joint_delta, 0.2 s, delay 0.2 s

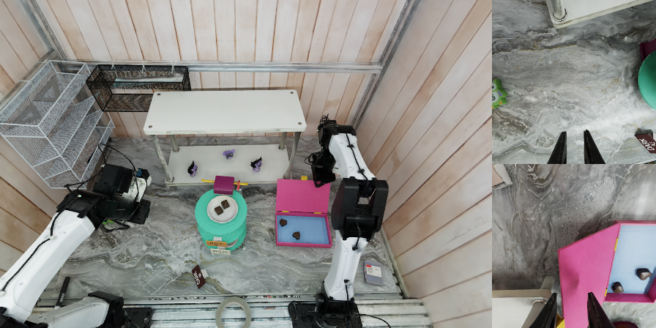R joints -4 119 108 -77 0 89, 406 -336 134, 3 0 -100, -100 6 -3, 30. L joints -14 67 60 -57 0 1, 268 236 187, 43 -11 -90, -26 -97 0, 15. Camera -118 -57 882, 63 -2 -78, -2 -100 1

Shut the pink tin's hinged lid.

R500475452556499498501 L500500500500500500499
